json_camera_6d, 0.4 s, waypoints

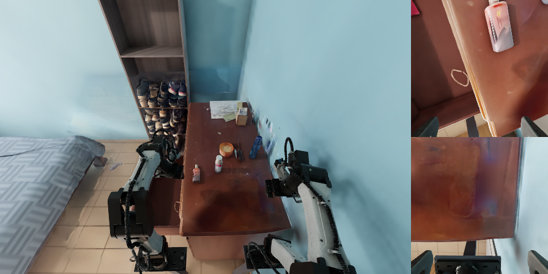R 308 232 665, 0 50 87, 100 -1 1, 93. L -151 196 781, 29 57 77, 94 0 -35, 80. Camera 839, 0 -70 -72
{"right": {"position": [0.308, 0.232, 0.665], "rotation": [-0.017, -0.868, 0.496, 1.000, -0.015, 0.009], "gripper": 0.093}, "left": {"position": [-0.151, 0.196, 0.781], "rotation": [0.201, -0.819, 0.537, 0.935, -0.003, -0.354], "gripper": 0.080}}

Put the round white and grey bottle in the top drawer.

{"right": {"position": [0.308, 0.232, 0.665], "rotation": [-0.019, -0.868, 0.496, 1.000, -0.016, 0.011], "gripper": 0.092}, "left": {"position": [-0.008, 0.114, 0.803], "rotation": [0.315, -0.856, 0.410, 0.937, 0.212, -0.277], "gripper": 0.080}}
